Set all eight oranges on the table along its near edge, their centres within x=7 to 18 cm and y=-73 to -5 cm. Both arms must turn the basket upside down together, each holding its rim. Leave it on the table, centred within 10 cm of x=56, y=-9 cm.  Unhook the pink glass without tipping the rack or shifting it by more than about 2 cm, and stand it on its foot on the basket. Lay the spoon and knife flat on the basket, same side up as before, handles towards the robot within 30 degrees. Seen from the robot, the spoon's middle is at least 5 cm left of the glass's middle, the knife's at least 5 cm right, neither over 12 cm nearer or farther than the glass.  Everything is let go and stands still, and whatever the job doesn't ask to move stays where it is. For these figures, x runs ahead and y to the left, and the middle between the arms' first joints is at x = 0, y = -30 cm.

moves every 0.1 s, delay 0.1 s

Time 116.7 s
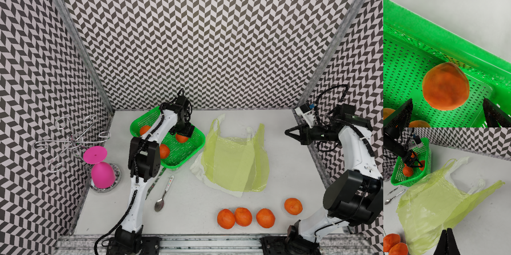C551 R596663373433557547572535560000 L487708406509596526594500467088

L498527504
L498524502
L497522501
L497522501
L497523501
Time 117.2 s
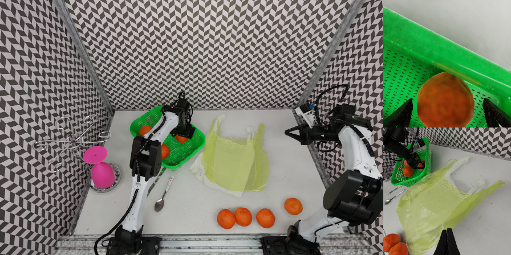C551 R596663373433557547572535560000 L487713408509596527594500467088

L497524500
L496521499
L496517498
L496514498
L496514498
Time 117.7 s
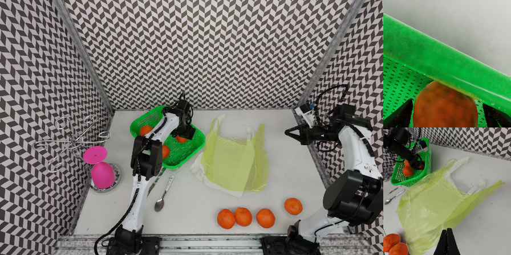C551 R596663373433557547572535560000 L488716409509596527594500467088

L496514497
L496514497
L496514497
L496514497
L496514497
L496513497
L496511498
L497509498
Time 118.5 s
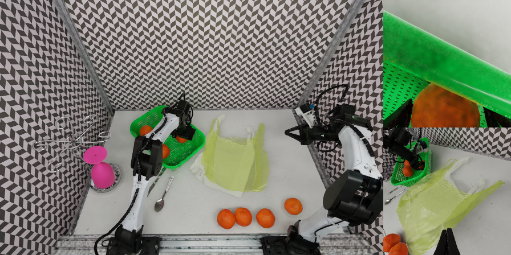C551 R596663373433557547572535560000 L487717409509596526594500467088

L497509498
L497509498
L497509498
L497509498
L497509498
L497509498
L497508498
L498506498
L499503499
hold
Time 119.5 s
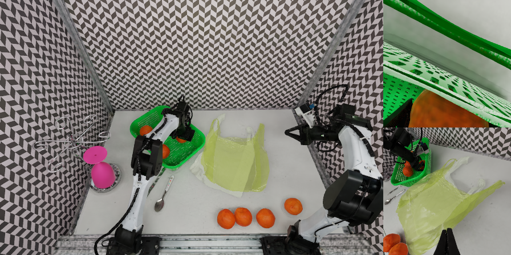C551 R596663373433557547572535560000 L486719408508597524595500467088

hold
hold
L500499500501500500495
L500499500500500500495
L500498500500500500490
L500498498500500500490
